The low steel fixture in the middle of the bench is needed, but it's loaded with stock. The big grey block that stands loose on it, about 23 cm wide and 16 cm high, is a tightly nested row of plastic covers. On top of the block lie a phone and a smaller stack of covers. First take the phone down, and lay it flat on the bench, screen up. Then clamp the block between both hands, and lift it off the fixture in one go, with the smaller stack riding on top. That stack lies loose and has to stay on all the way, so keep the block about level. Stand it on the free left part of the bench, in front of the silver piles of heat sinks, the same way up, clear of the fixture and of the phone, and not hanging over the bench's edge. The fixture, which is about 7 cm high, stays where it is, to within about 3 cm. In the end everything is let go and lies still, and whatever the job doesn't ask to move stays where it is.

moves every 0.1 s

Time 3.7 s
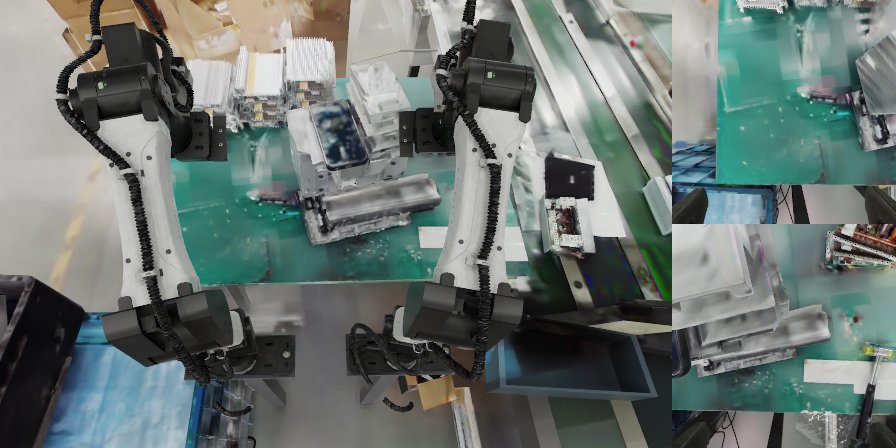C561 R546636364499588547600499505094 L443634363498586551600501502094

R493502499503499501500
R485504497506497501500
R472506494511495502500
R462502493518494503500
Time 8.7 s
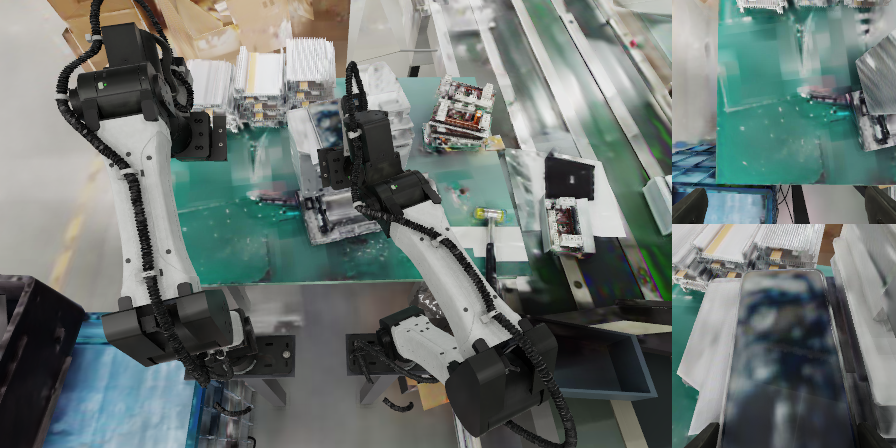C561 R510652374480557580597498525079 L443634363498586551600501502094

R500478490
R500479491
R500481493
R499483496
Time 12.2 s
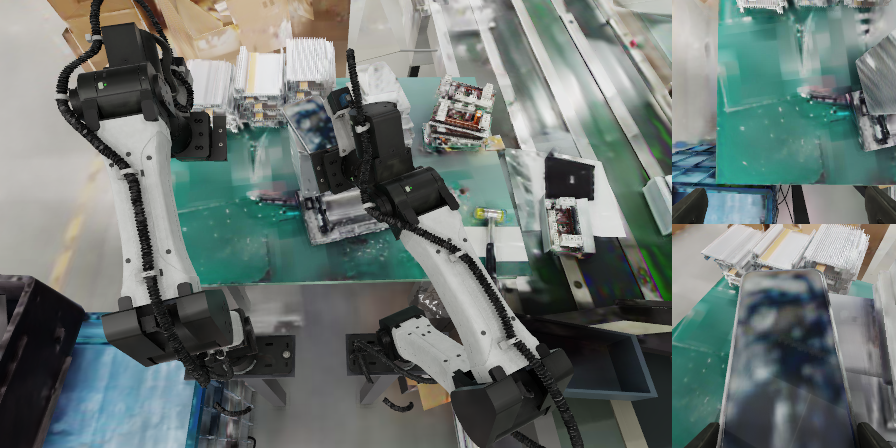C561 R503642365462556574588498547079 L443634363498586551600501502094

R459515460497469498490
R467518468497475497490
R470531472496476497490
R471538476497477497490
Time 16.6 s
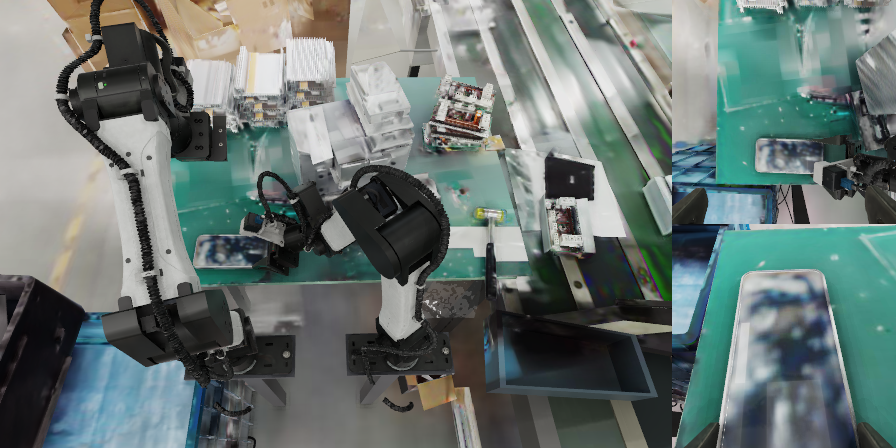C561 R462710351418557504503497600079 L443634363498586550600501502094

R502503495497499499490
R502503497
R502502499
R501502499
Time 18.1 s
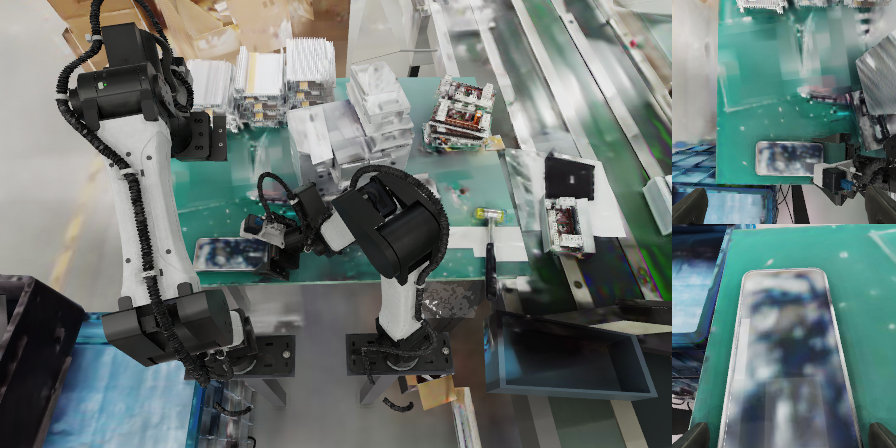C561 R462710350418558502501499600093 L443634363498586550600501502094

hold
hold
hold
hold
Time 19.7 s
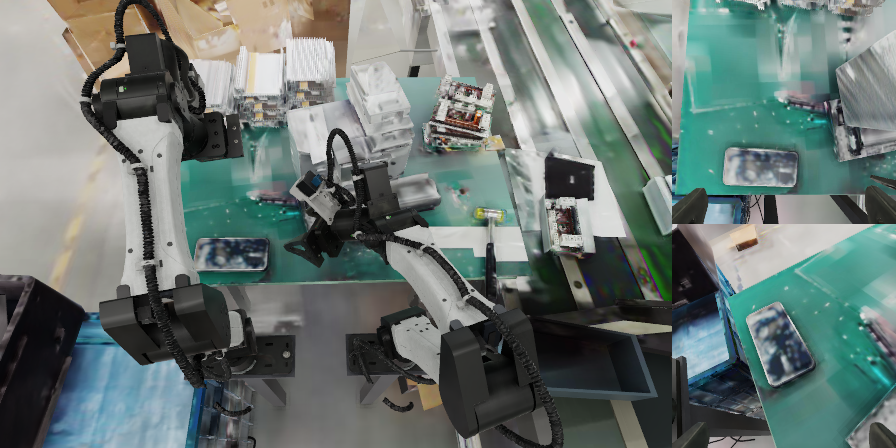C561 R489676347419554525543524587093 L450641368508586551599486508094

R548464509465536512500 L532508529508493477500
R545460515469536515492 L533508529507493476500
R543459517471536517492 L533507530506494476500
R543459519472536519491 L534506530505494475500
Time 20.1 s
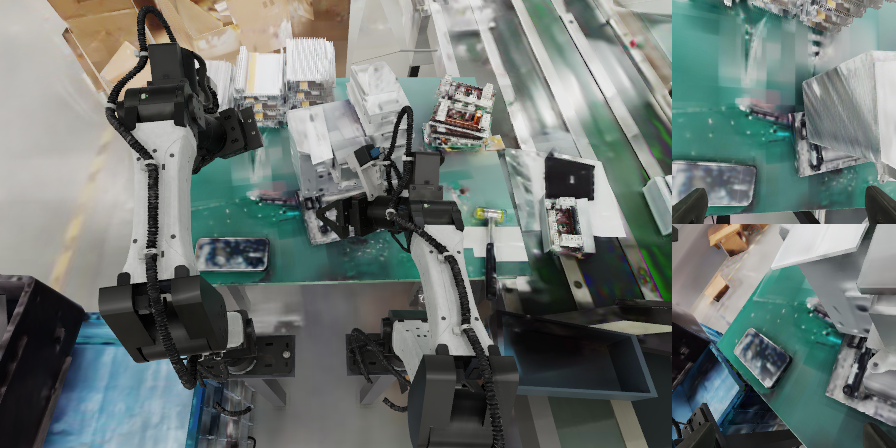C561 R506666353426553543568551553085 L458646374521581554593466515094

R544459521473535521495 L534508530504494475500
R546460525474534523492 L534510529503495475500
R548463527475533524494 L534509529503495475500
R550466530475532525492 L534509529502495475500
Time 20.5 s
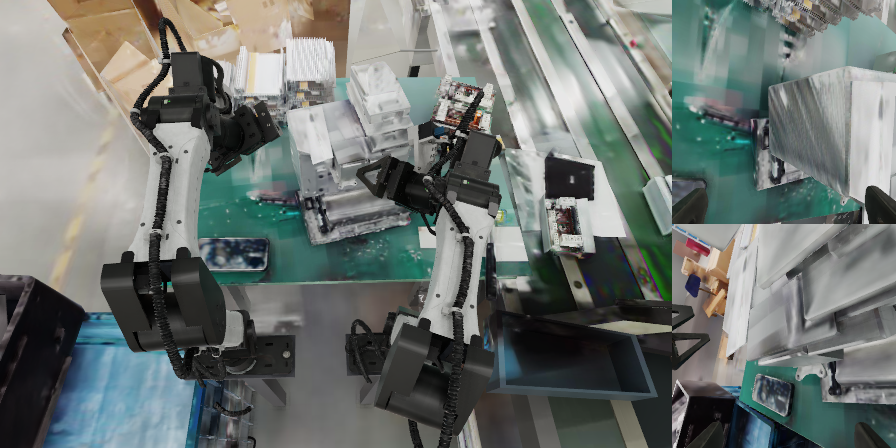C561 R523655361436550558568573511075 L467652380535576555582447521094

R551468532476530526495 L535509528501496475500
R553473536477528526500 L533509526501497477500
R555478540477526527500 L531508524500497478500
R550493548475521527500 L528506521500498481500
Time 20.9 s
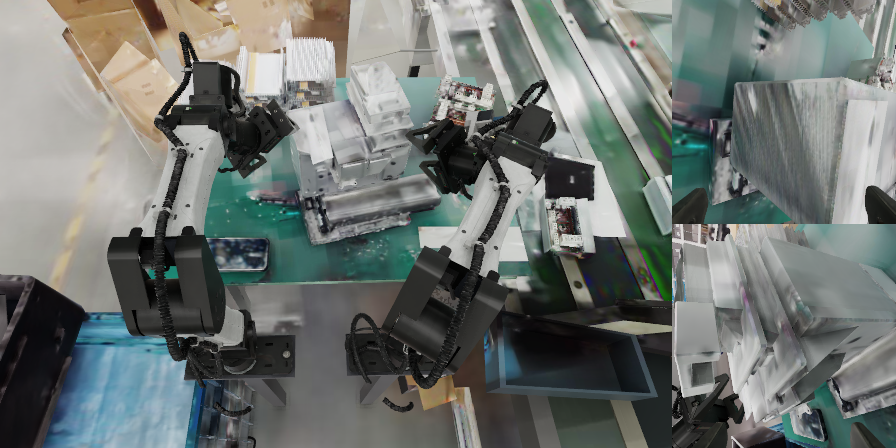C561 R542649374443550565546585475072 L476659386546570555569433528094

R545505554473518528500 L525504519500499482500
R524521554474510524500 L521502516501499485500
R507531552475504521500 L518502513501500488500
R489533542479499516500 L514499509501501491500
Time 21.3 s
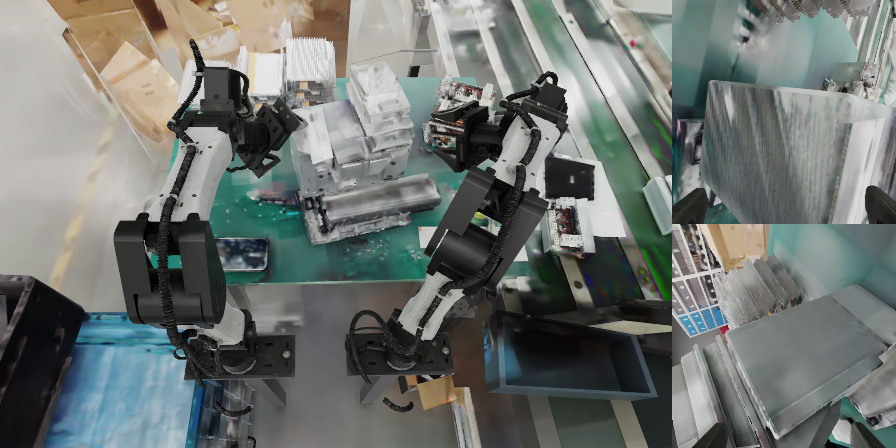C561 R551658392437553557523583449072 L481661389552566555560426531094

R476530536483495512500 L511497506501502494500
R475522523487495508500 L508497504501502495500
R480514517491496505500 L507497502501502496500
R489506509494498504500 L507498502501502497500
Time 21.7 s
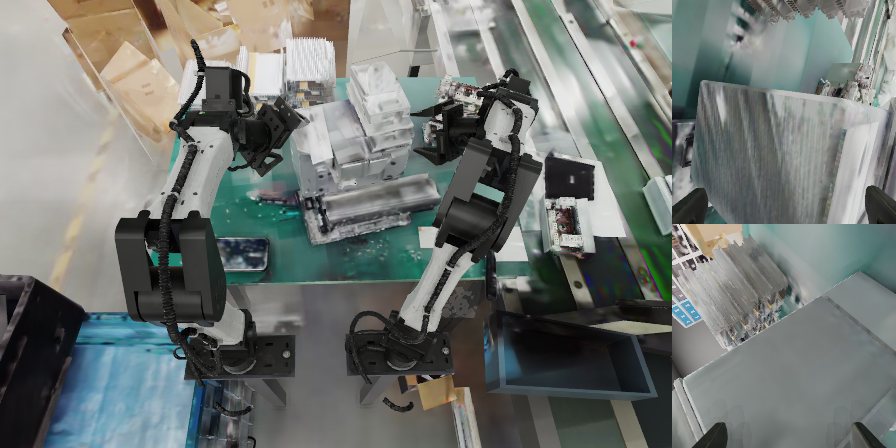C561 R544667400429554546521578441072 L482661390553564555558425531094

R496500504496500503500 L507498502501502497500
R500497502497501502500 L506499502501502498500
R500496501497502502500 L504500501
R500496502498502502500
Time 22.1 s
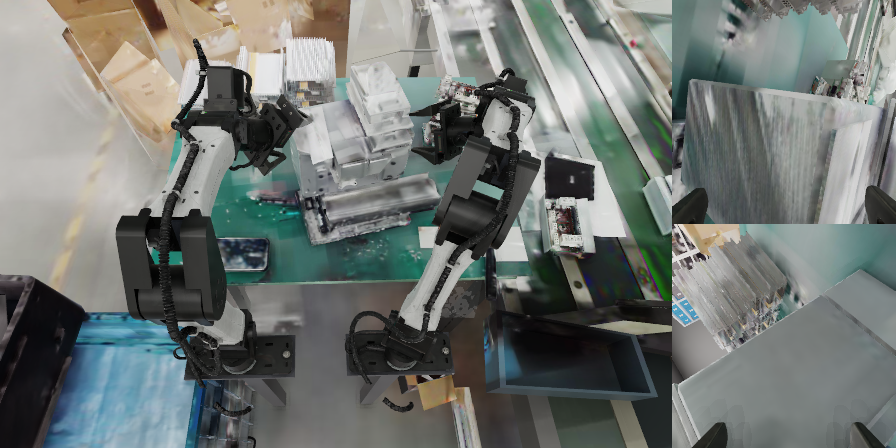C561 R543667400429554545521577440072 L483661391555563555557423530094

R500497501498501502500
R500497501
R500498501
hold
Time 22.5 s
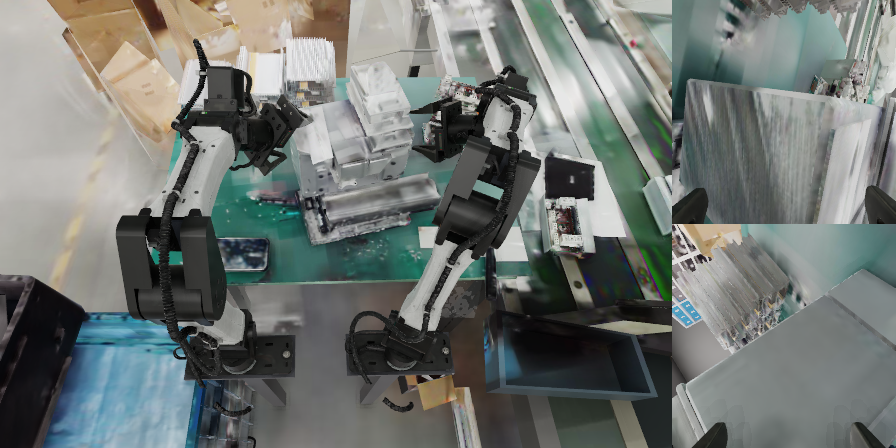C561 R543666401429554545520577440072 L483661391556562555557423529094

hold
hold
hold
hold
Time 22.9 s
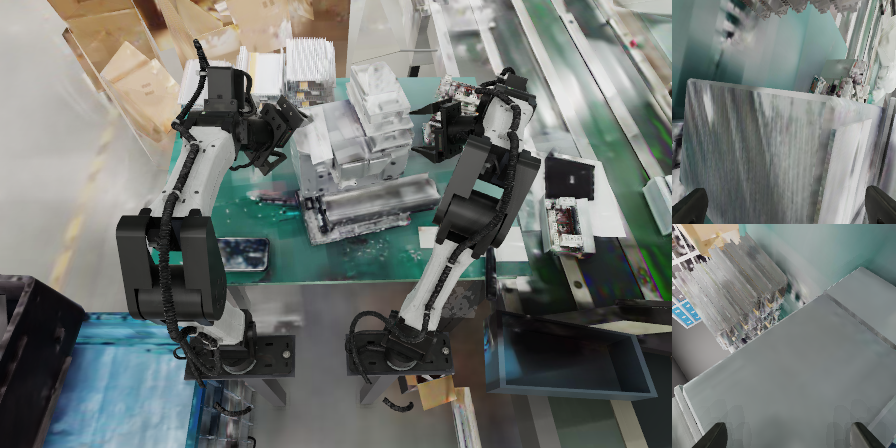C561 R543667400428553545519577439072 L483661391556562555557423529094

hold
R496500503498500499500 L502504502497498497500
R491501505495500498500 L504509504495495495500
R489502504496500498500 L507510505496496495500
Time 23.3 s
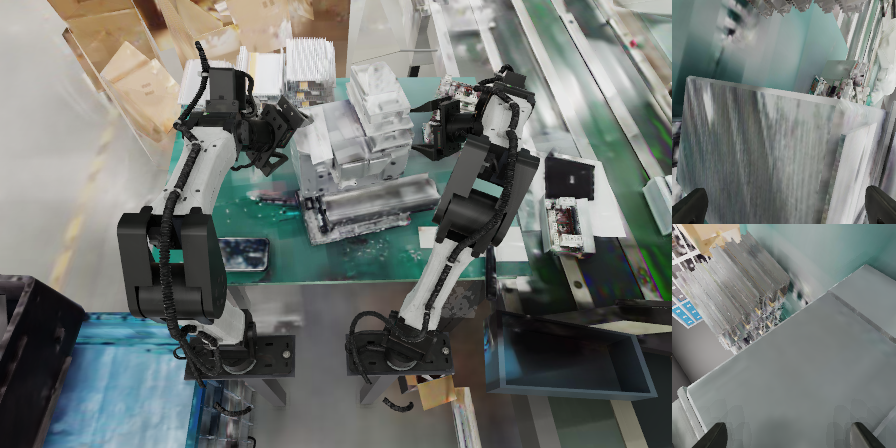C561 R542666401427553544519576438072 L484662391556563554555423533094

R488503500496500498500 L508508505497497497500
R486504494496500500500 L513499506501500496500
R482502490496498502500 L519495504502503495500
R468497481493494508500 L531483500505510489500
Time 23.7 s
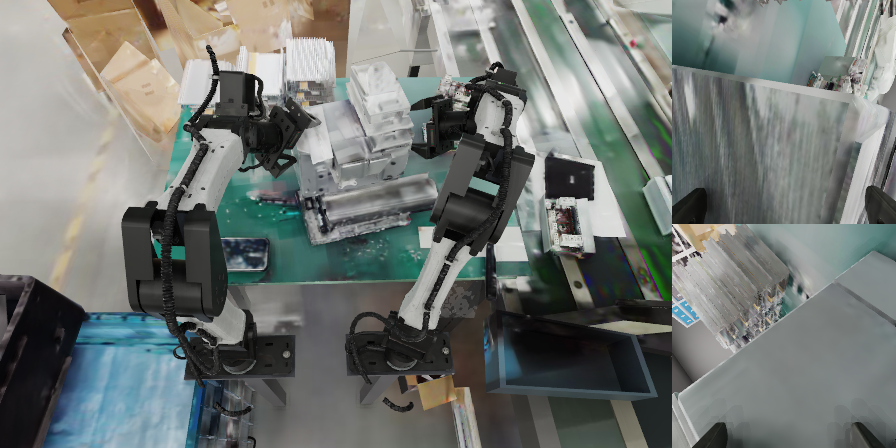C561 R539666402426553542518575436072 L488663391558562553552422533094

R451490471490490514500 L544471496508517484500
R435480461486487522500 L560452491513525478500
R420470452483483530500 L576434485518534471500
R412462447481481534500 L584419480524540468500
R405453442480480539500 L592404475528545465500
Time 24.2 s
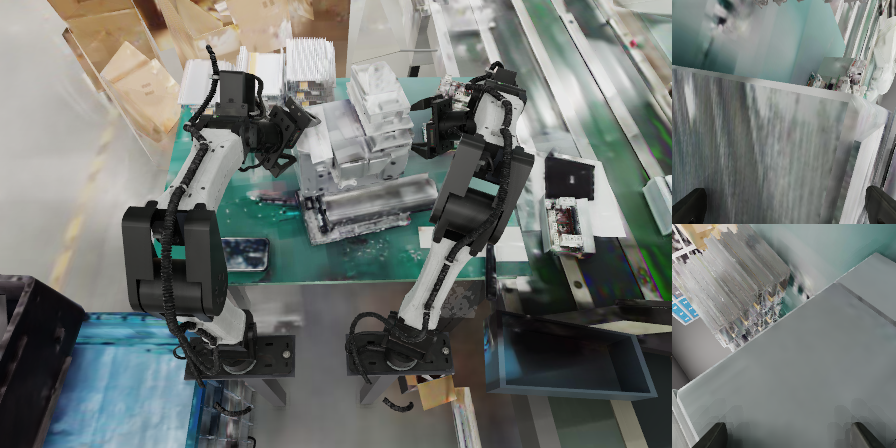C561 R539666402427553542520576438072 L488663392558561554552421533095

R406450443479481541500 L591397474531546465500
R407446443479481542500 L591390472534547466500
R406442443480481543500 L591383472537548466500
R405438443481481544500 L591377471539548466500
R403434443481480544500 L589375471538548466500
R402431442481480544500 L587372470538548466500
R398426441482479544500 L583370470538548466500
R395423440482478544500 L580368469537548466500
R390419439482477544500 L575366468537548465500
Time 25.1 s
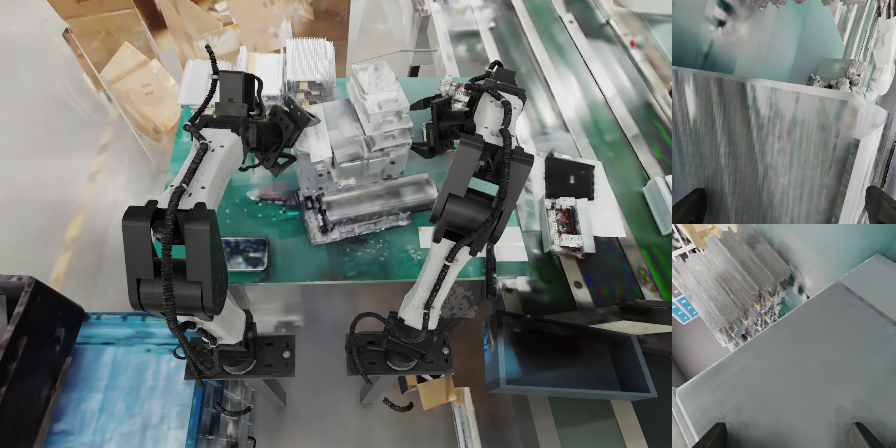C561 R538666402427554542521576438072 L488663392558561554552421533095

R385416437483476544500 L570365468536548465500
R380414434483474544500 L565365467535548465500
R376413430484473546500 L560364466535548465500
R372413426483470548500 L555364465534548464500
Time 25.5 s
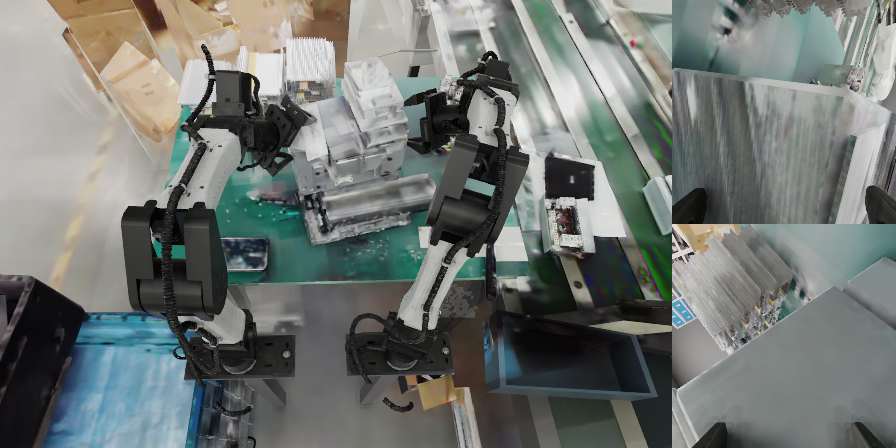C561 R536665404430557543523575438072 L486663393556561556552422534095

R366412422484468548500 L549364464534548464500
R358410419485466548500 L541365463533547464500
R349409416485464548500 L533365463532547463500
R340409413486462547500 L525366463531545462500
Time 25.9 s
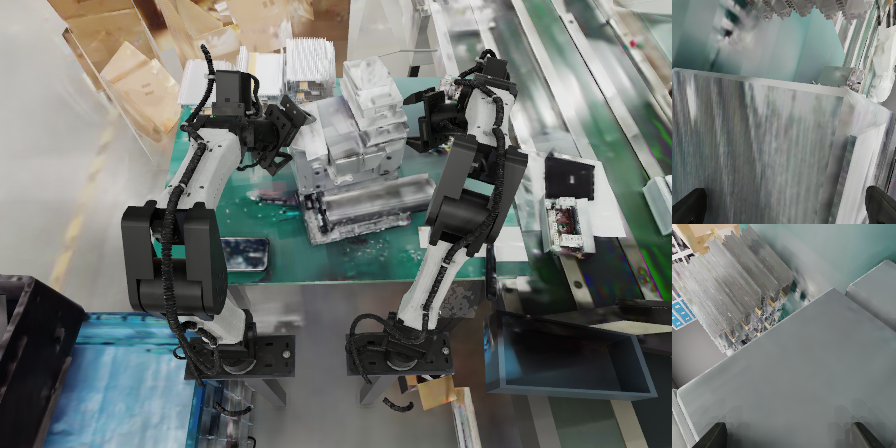C561 R535665406431558544525575439072 L485663393555561557551422535095

R335409408485460548500 L518367463531545462500
R344408398483458551500 L524367460532548462500
R343408388481456552500 L521368459532549461500
R347408384479455553500 L522368458532550461500
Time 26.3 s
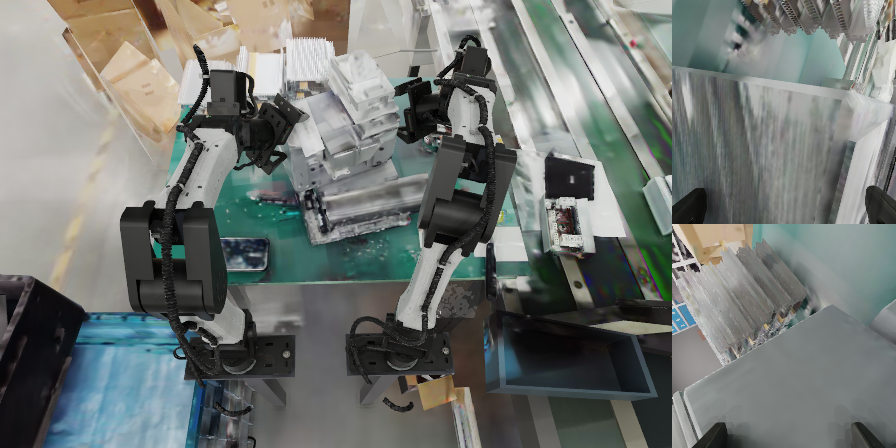C561 R530665412437560549529577443072 L482664394552562559550422538095

R349409381477454554500 L522368458532550461500
R351409378475453556500 L523368458532550462500
R351409377475453556500 L523368458532550462500
R351409377475453556500 L523368458532550462500
R351409377475453556500 L523367458532550462500
R351409377475453556500 L523368458532550462500
R351409377475453556500 L523367458532550462500
R351409377475453556500 L523368458532550462500
R351409377475453556500 L523367458532550462500
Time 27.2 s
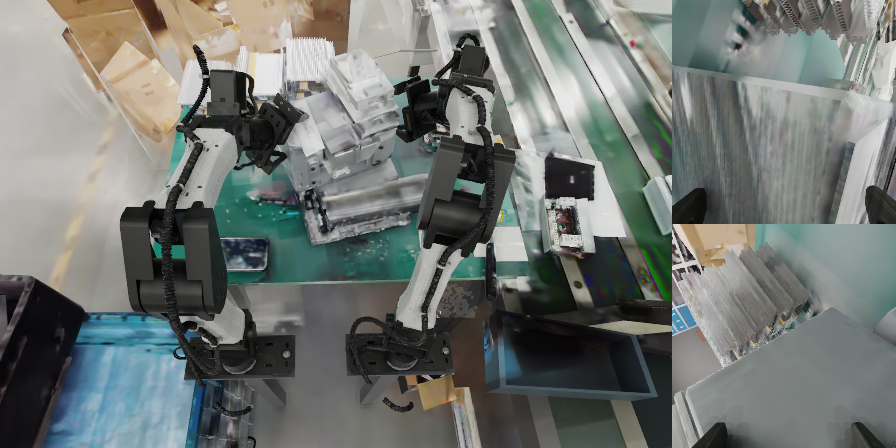C561 R530665412438560550530577444072 L482664394552562559550422538095

R351410377475453556500 L523368458532550462500
R351410377475453556500 L523368458532550462500
R351410377475453556500 L523368458532550462500
R500500500500500500500 L500500500500500500500
hold
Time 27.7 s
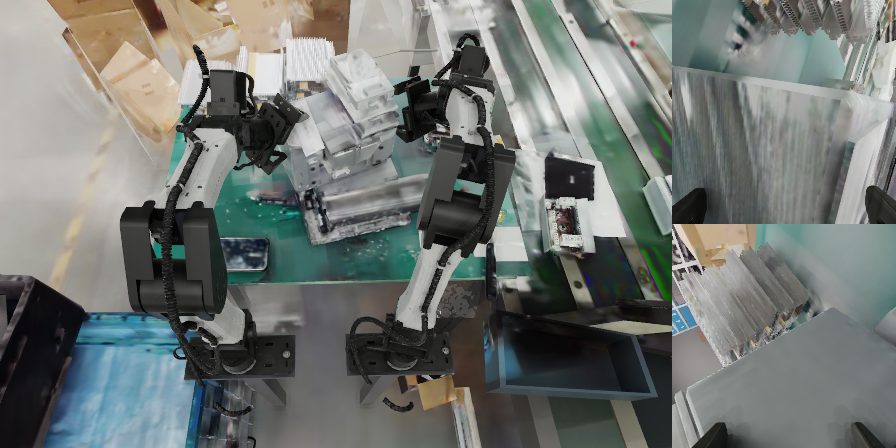C561 R530665412438560550530577444072 L482664394552562559550422538095

R496497499 L512497499
R492496498500497503500 L513496499501503498500
R490494498501496503500 L512496499501502498500
R490494497502496502500 L512496499501503498500
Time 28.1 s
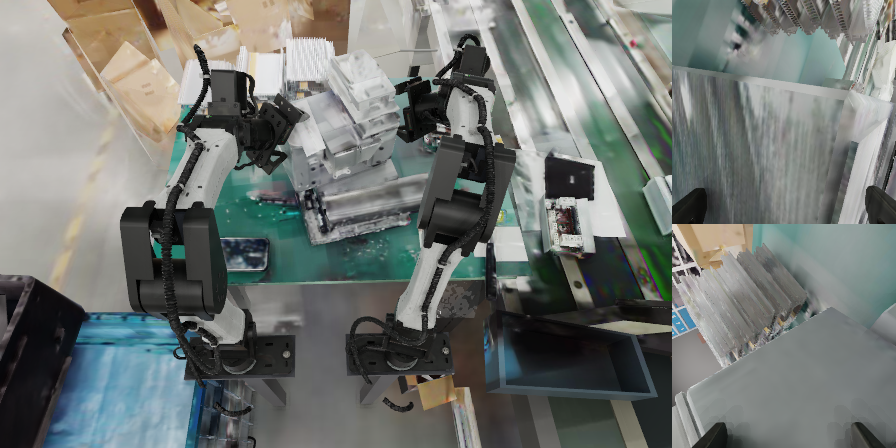C561 R531665412438561549529577442072 L482664394552562559550422538095

R490494498502496502500 L512496499501503498500
R491494498502496502500 L511494498501503498500
R493494498502496502500 L509492497501503498500
R496494499502496502500 L507489496501503498500
R498495499502496502500 L506487495501503498500
R500495499502497502500 L504484494501503498500
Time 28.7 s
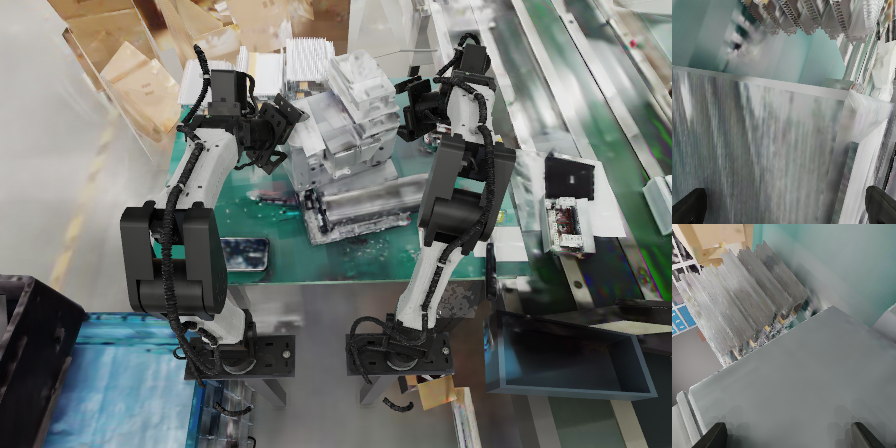C561 R531665412437560549529577443072 L482664394552562559550422538095

R502496499502497502500 L503482493501503498500
R504496500502498501500 L501480492501503498500
R505497500 L500478492501503498500
R506498500 L499477492502502498500
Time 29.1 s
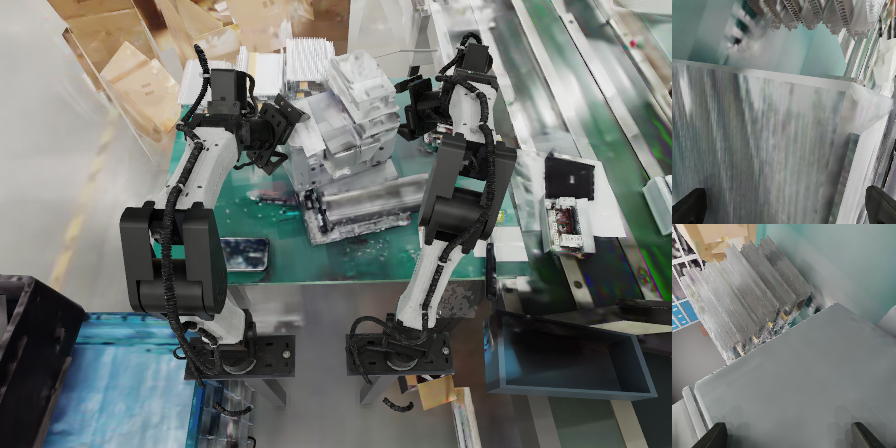C561 R531664412435559548529578444072 L483663393553563557549422539095

R506499500 L498478494502502499500
R506500500 L498479495503502499500
R506501501 L497479496503501499500
R505501501 L497480497504501499500
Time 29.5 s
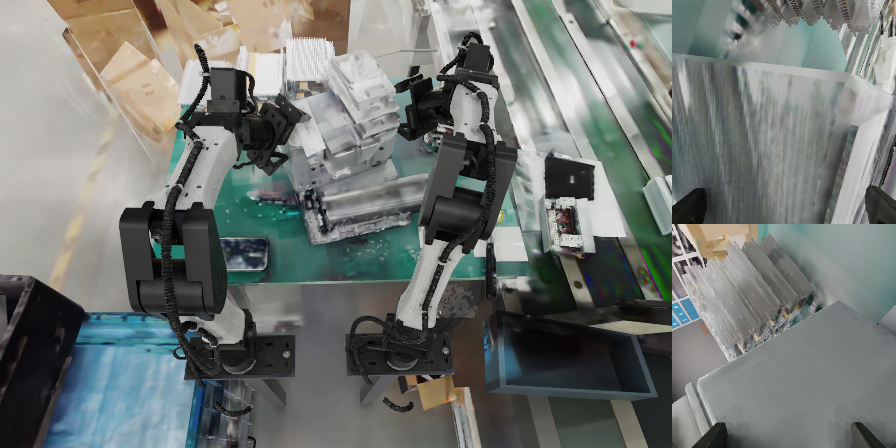C561 R531663412434558547528578444072 L483663393554563556549422539095

R505501501 L497480497504501499500
R504501501 L498481497504501500500
R503501501 L498483499504501500500
R502502501 L497490501503500501500
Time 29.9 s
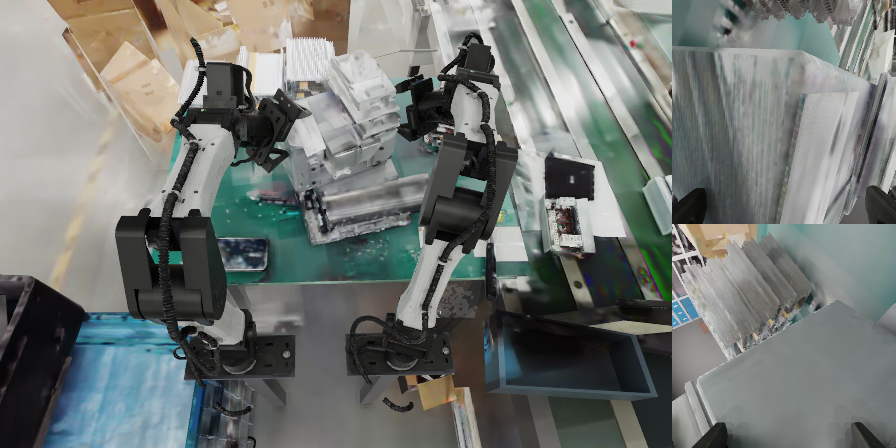C561 R531663412434558547529578444072 L484658392556561556549421537095

R502502501 L497497502
R502502501 L497502502
R502502501 L497503502
R502502501 L497503502
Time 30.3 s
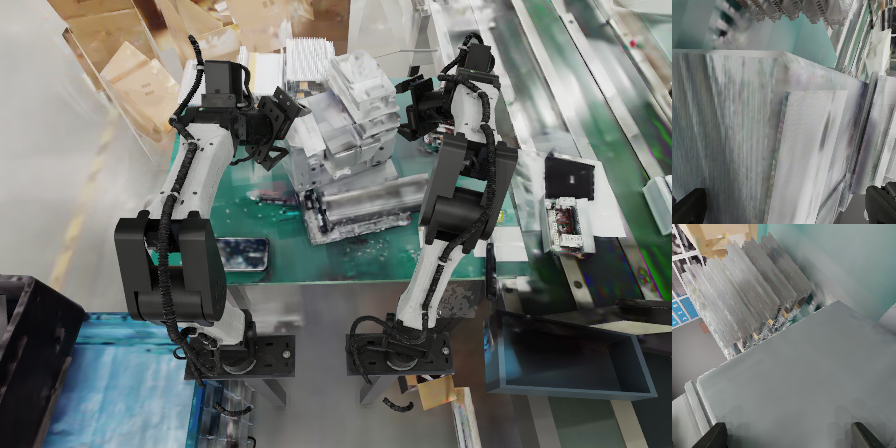C561 R531663412434558547529578445072 L484657392556560557549420536095

R502502501 L497503502
R502502501 L498503502
R502501501 L498503502
R501501501 L498503501
R501502501 L498503502
R502501501 L498503501
R501501501 L499503501
R504506503492494505500 L486509510492485493500
R506510504485487510500 L474514519483471486500
R503510501486488510500 L477517518484474487500
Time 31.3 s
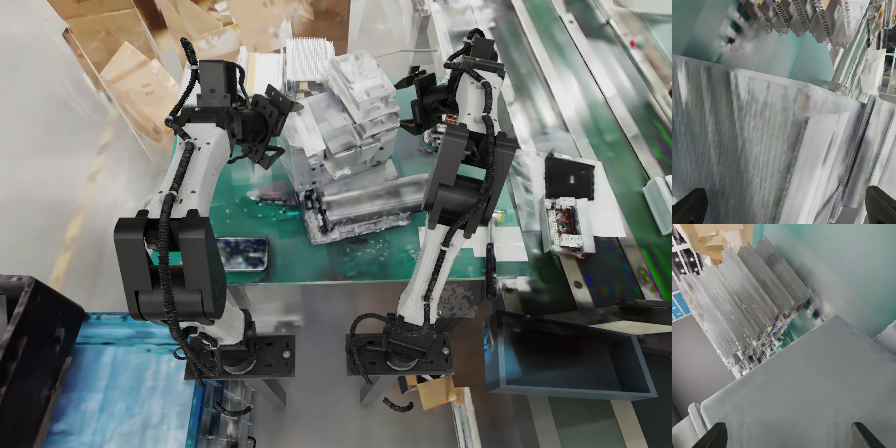C561 R535666417431559541531576443072 L480658394552561560539421547095

R496509486489492509500 L488518513488482491500
R486500475492495508500 L499513508494491495500
R484493482496496506500 L504510506497495497500
R478491481496496508500 L512507506498499496500
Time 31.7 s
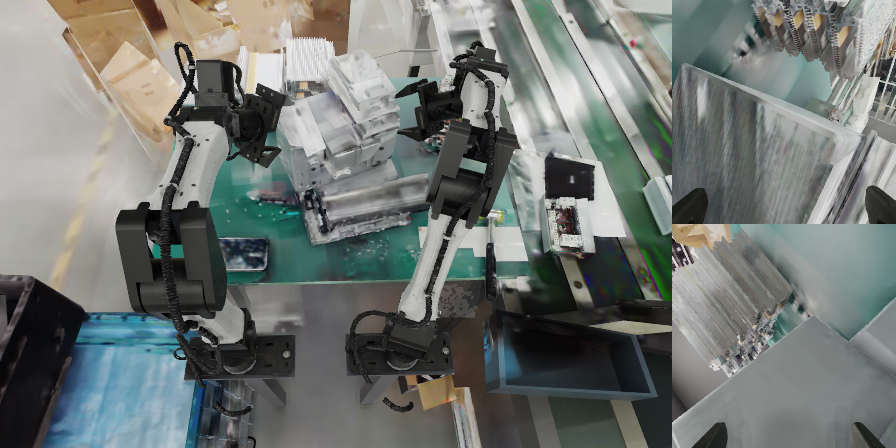C561 R535671415427559534530573438072 L477659396548562562531422554095

R471486479495495509500 L518505505499502494500
R460481473493493513500 L530496505502507491500
R453472470492491516500 L538486504505511488500
R452465467491491518500 L544473502510516485500
